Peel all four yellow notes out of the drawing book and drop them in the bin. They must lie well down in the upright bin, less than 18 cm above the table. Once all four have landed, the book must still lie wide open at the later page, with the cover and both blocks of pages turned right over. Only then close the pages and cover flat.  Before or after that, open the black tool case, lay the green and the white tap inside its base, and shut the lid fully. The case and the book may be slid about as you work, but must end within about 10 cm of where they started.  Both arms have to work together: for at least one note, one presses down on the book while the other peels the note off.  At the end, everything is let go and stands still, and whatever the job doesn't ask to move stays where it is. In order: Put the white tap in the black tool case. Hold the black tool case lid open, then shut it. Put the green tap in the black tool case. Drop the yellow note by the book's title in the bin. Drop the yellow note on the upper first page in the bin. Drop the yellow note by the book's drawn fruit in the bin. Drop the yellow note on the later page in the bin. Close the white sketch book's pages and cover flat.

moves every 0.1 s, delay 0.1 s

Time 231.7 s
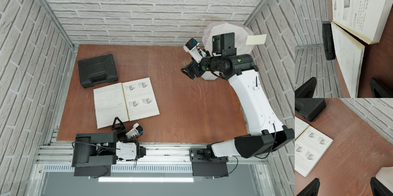C567 R549639352455575549567492574078 L464699295470536589513593467087

R465530472495482499500
R466530473496482500500
R468532474497483500500
R469532475498484500500
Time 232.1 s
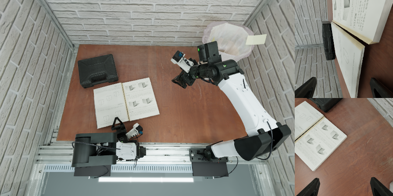C567 R539649345450578537553494585078 L464699295470536589513593467087

R470531476498485500500
R471532478498485501500
R472534479498486501500
R473537480497486501500
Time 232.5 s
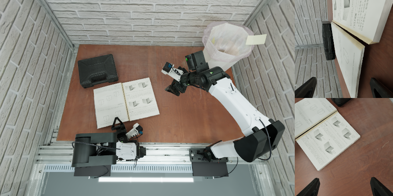C567 R529660338446580528540495592078 L464699295470536589513593467087

R473540480497486500500
R473543481496486500500
R474547480495487499500
R475548480495487499500
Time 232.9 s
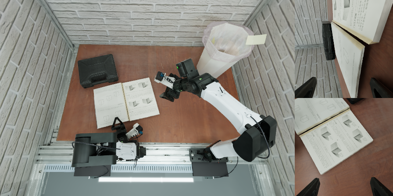C567 R523669334444580522530495595078 L464699295470536589513593467087

R475547479495487499500
R475546479495487500500
R476547478495487500500
R476548478495487499500
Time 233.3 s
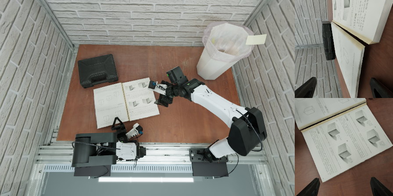C567 R515681329444581514519496598078 L464699295470536589513593467087

R478546478495487499500
R483542481495490500500
R489540483495492500500
R494536486496494500500
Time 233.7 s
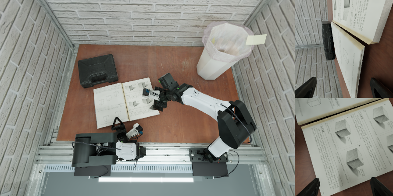C567 R509693326444582507510498600078 L464699295470536589513593467087

R496534487496495500500
R498530487496496500500
R499527487495497500500
R499525486495497500500 L499500508
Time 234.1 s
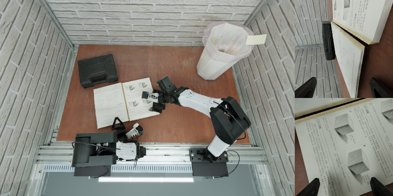C567 R508700326443582507508497600078 L464699295470536589513593467087

R500525486495497499500 L497500515
R501522485494497499500 L495499521
R501519484494497499500 L495498522
R501516484494497499500 L499493520501504499500
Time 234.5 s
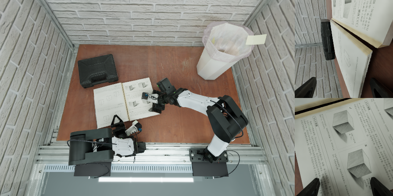C567 R508703326443582508508496600078 L461700300468537587514593466087

R502515484494497499500 L502488517501505500500
R502515483493497498500 L503473513502508500500
R502515483493497498500 L504461510502509500500
R502514485494497498500 L503462507503508500500
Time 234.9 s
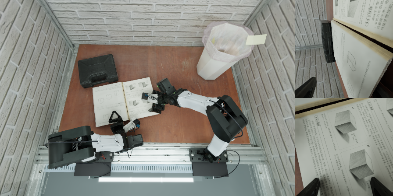C567 R507704325442581506507497600078 L460695303473539588513592463088

R503510488495498498500 L502459507504508501500
R505510490496499497500 L499457507504509502500
R505508493497499497500 L497455507504508502500
R511487497498500497500 L499447508504510502500
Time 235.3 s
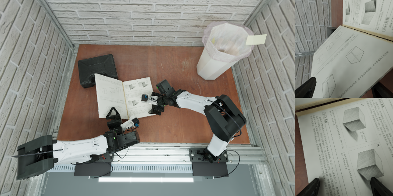C567 R507705324441581503505499600078 L460684305480539590512592463088

R517468500498500497500 L503445508503511505500
R530467504 L517449510502511504500
R539467511 L531455512501510501500
R542469519503501503500 L539465513500508500500
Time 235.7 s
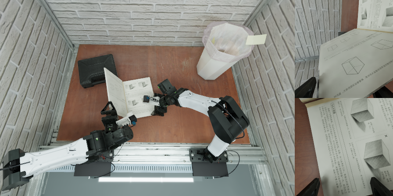C567 R514702322446584498504505600078 L462667307488535593505594465088

R541473519504500504500 L544480514500506498500
R539476515504498504500 L548488514500504495500
R539477513505498504500 L550492514501503493500
R525479509505497504500 L551497513502502491500
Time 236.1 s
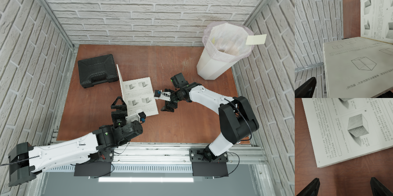C567 R529700327446584499507506600078 L474665312487537592496592462088

R511479506505497504500 L548500512502502489500
R501481504505498504500 L544502510503502488500
R497481504505498504500 L536500508503501488500
R497481506506499504500 L529489503503501487500
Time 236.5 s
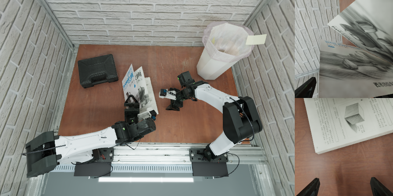C567 R533699327446584498505506600078 L485670315488538592494592462088

R497481507506500504500 L525480499503500488500
R497483507505500503500 L521475496503500488500
R498488506503500502500 L515480495502500492500
R499495505 L507488496501499495500
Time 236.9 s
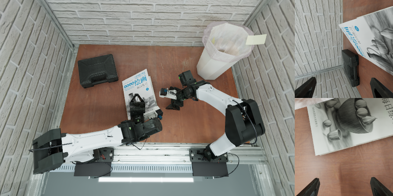C567 R532696328444583501504502600078 L491666315492537593500593463088

R500497505 L504490497501499496500
R500498504 L503489497501499496500
R500499503 L504486496502500495500
L505485496502500494500
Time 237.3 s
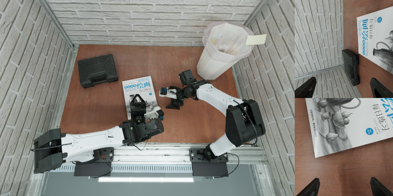C567 R532694329443582501504501600078 L491664314491537592499593463088

L505484496502500494500
L504485498502499494500
L504487499502499494500
L503490499502499494500
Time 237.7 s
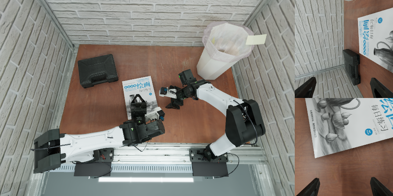C567 R532694329443582501504501600078 L492662313491537592499593463088

L503492499502500495500
L504492499502500494500
L504492500502500494500
L504492500502500494500
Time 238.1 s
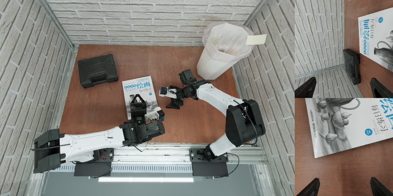C567 R532694329443582501504501600078 L492662312491537592500593463088

L503492501502500495500
L503493500501500495500
L502494500501500496500
L501496500
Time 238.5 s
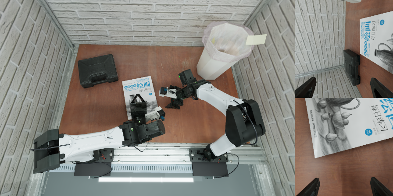C567 R532694329443582501504501600078 L493660313492536593503593464088

hold
hold
hold
hold
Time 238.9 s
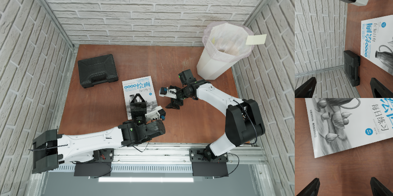C567 R532694329443582501504501600078 L493660313493536593505593465088

hold
hold
hold
hold
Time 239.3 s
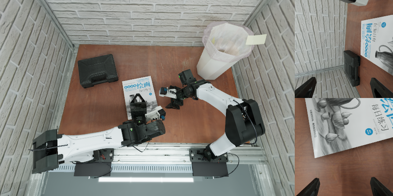C567 R532694329443582501504501600078 L493660313493536593505593465088

hold
hold
hold
hold
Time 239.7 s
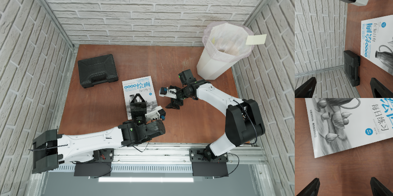C567 R532694329443582501504501600078 L493660313493536593505593465088

hold
hold
hold
hold
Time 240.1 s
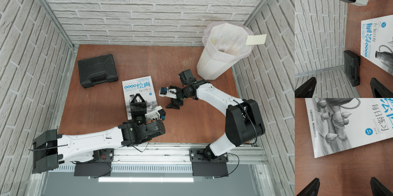C567 R532694329443582501504501600078 L493660313493536593505593465088

done
